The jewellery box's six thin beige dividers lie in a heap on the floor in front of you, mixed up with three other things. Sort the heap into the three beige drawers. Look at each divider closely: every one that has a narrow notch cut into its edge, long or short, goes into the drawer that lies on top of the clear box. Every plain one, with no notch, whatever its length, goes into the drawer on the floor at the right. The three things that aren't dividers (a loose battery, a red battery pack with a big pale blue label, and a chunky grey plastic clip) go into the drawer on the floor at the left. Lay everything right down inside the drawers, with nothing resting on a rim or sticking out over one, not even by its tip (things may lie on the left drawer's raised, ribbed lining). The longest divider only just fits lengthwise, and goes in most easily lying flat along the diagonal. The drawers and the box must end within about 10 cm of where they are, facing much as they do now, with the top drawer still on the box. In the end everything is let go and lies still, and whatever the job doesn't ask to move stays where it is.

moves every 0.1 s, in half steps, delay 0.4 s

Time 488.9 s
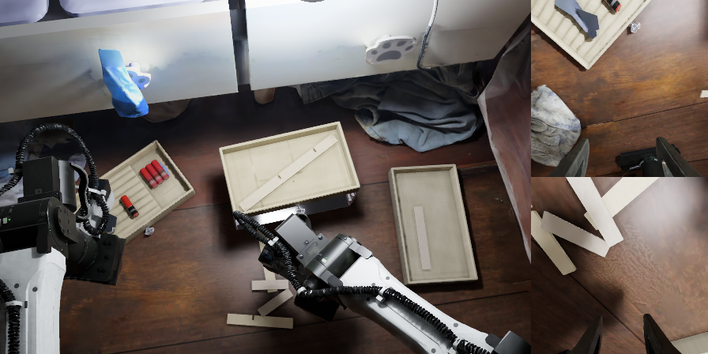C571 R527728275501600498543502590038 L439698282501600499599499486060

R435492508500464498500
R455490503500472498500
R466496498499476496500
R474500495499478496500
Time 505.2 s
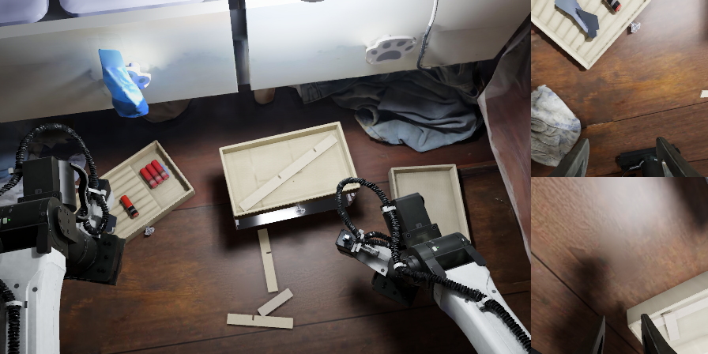C571 R557726282493599508547496588033 L439698282501600499599499486060

R440486513523550507500
R436490516523552509500
R431494522523556511500
R437494524521548509500
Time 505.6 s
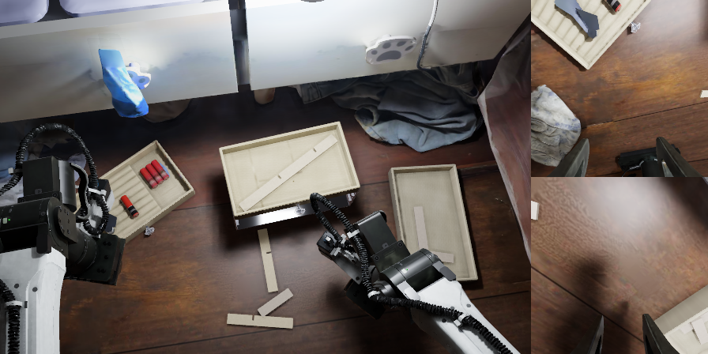C571 R546727278494599513563494578038 L439698282501600499599499486060

R426488531525550513500
R417480540528554518500
R421476539528546518500
R419478538528548518500
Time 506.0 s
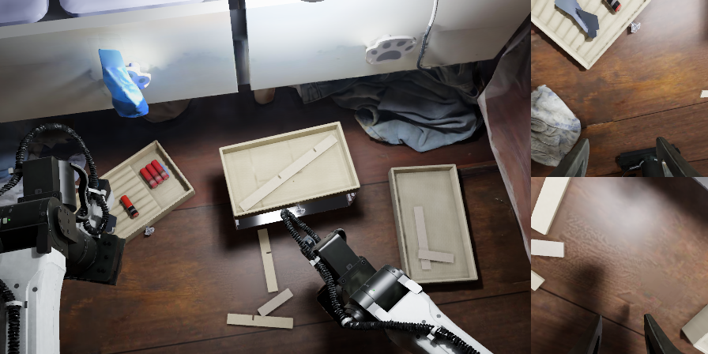C571 R536728276495598518576492565039 L439698282501600499599499486060

R425478537526548517500
R423480535526544517500
R442478533522536515500
R454482533522534515500
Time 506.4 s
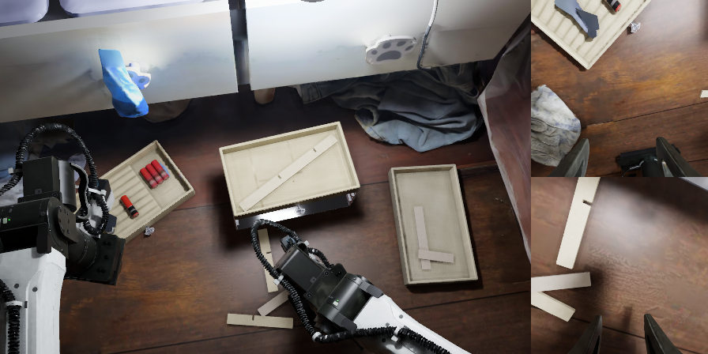C571 R525730276495597524586492550039 L439698282501600499599499486060

R458486533523530513500
R458490529521526513500
R460488529521524513500
R462484532521522513500
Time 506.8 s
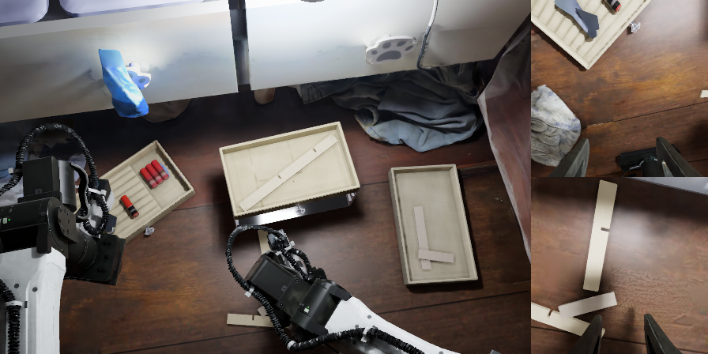C571 R516731276495596529593494536039 L439698282501600499599499486060

R462482532521520511500
R462482530521518511500
R466484528519516510500
R473482527519514508500
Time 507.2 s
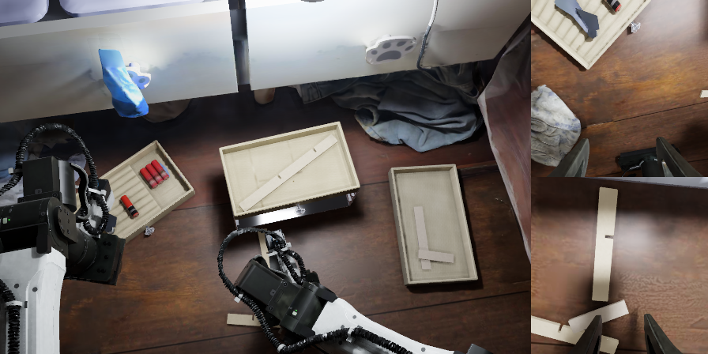C571 R513733277496595531596496527039 L439698282501600499599499486060

R477482525517512508500
R479480526517510508500
R481478526517510506500
R483480524515508506500
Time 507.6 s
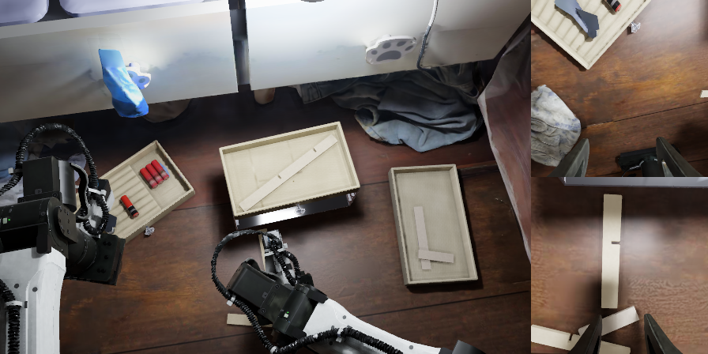C571 R510734277495594534598497522039 L439698282501600499599499486060

R483480522516508504500
R483480522516506504500
R483480522516506504500
R483480522516506504500
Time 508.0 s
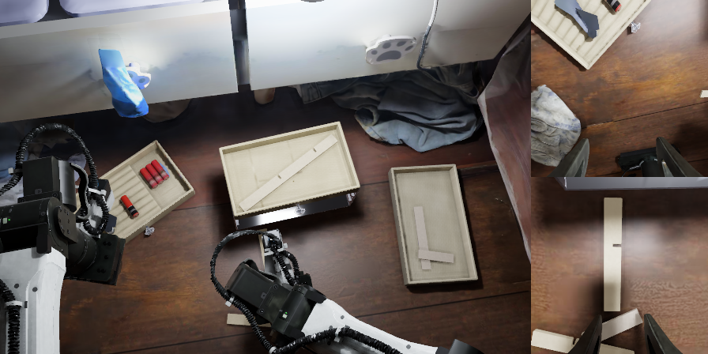C571 R510735278495594535598498520039 L439698282501600499599499486060

R483478522516506504500
R483480522516506504500
R483480522516506504500
R483478522516506504500
R483480522516506504500
R485480522516506504500
R485478522516506504500
R485480522516506504500
R485480522516506504500
R485480522516506504500
R485480522516506504500
R485480522516506504500
R485480520514506504500
R488484517510504503500
R493492509506502503500
R497496506
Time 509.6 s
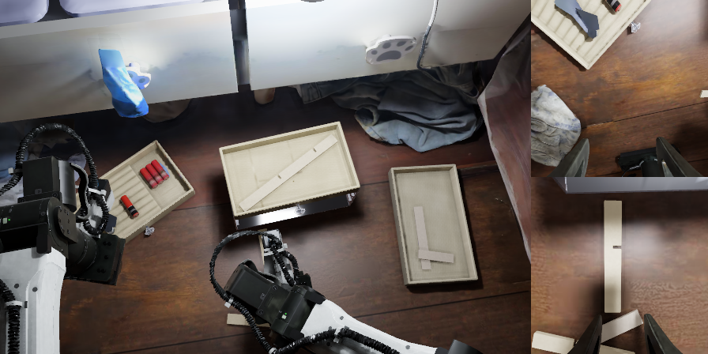C571 R509734278495593536598498519039 L439698282501600499599499486060

R500498504
hold
hold
R499512496
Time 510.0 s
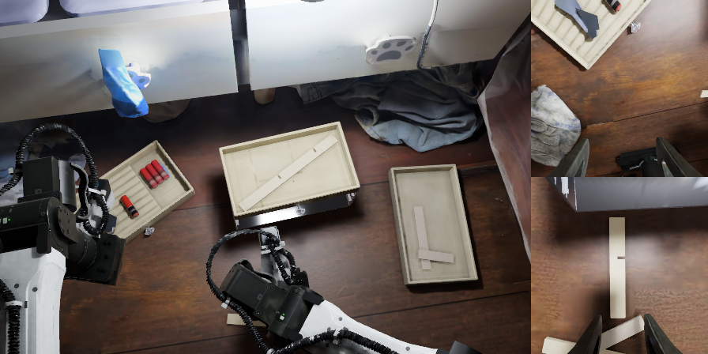C571 R508732280494591540599499517039 L439698282501600499599499486060

R495524491500502500500
R495542489
R503554490
R509558493
R511554495
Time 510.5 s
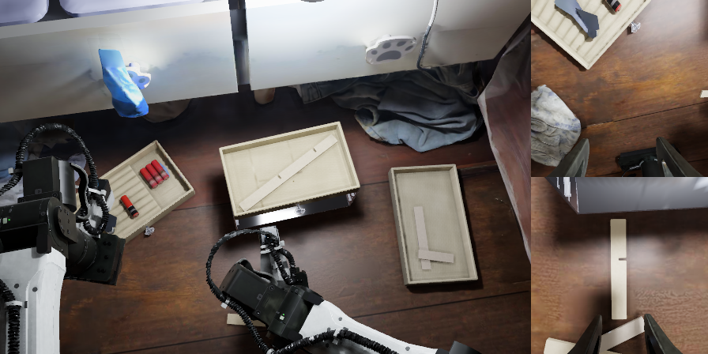C571 R507732280493591541599500517039 L439698282501600499599499486060

R506544497
R506540497
R511538495
R517542490497500494500
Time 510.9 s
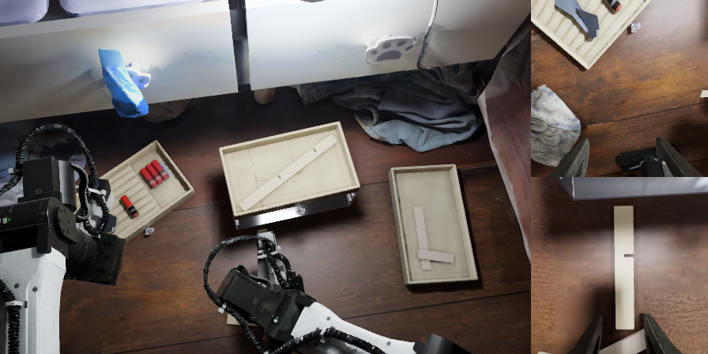C571 R506739279494591541599499517039 L439698282501600499599499486060

R520542484493500493495
R525542481491500491495
R525542477489500491490
R525542475487498490490
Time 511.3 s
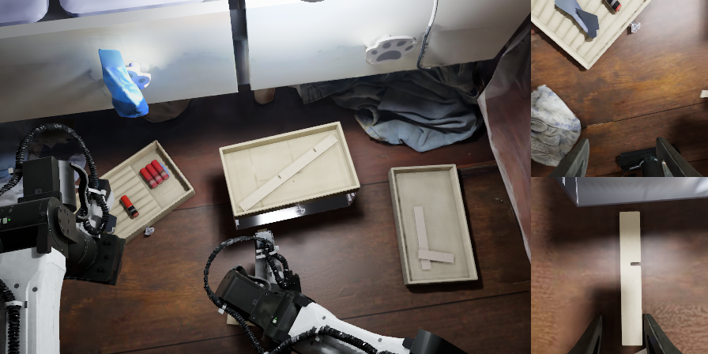C571 R504741281491589545599502516039 L439698282501600499599499486060

R523542473485498492490
R524542471485498492490
R522542470485498492490
R522542470485498492490
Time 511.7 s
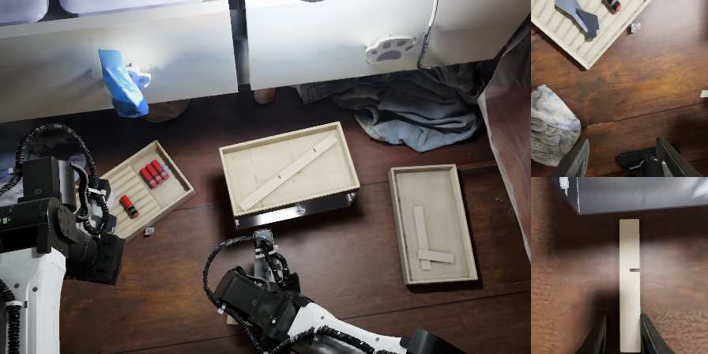C571 R504741283492588547599501515029 L439698282501600499599499486060

R522542470483498492491
R522542470483496492495
R522542470483496492495
R522514470483496492495
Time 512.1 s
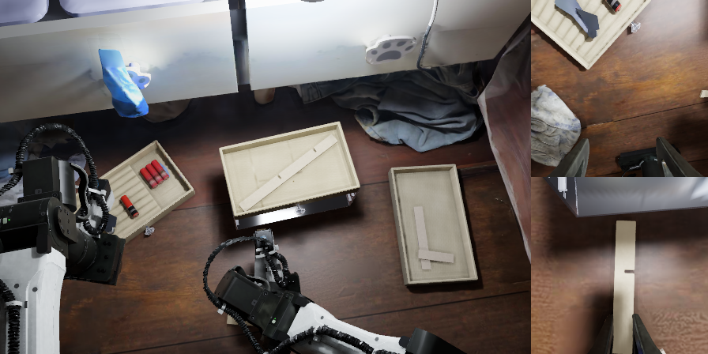C571 R504741283492587548599501515018 L439698282501600499599499486060

R522486470483498492505
R522458470485496494500
R520430472485498494500
R513430477488498499500
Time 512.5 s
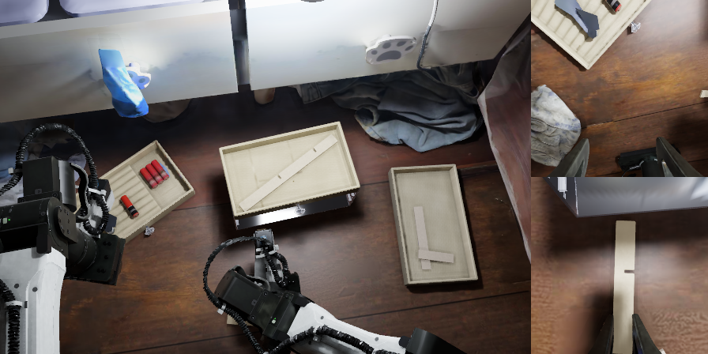C571 R504741283492587548599501515017 L439698282501600499599499486060

R508442483492498501500
R510470483492498499500
R517486480490498497500
R510486483492498501500
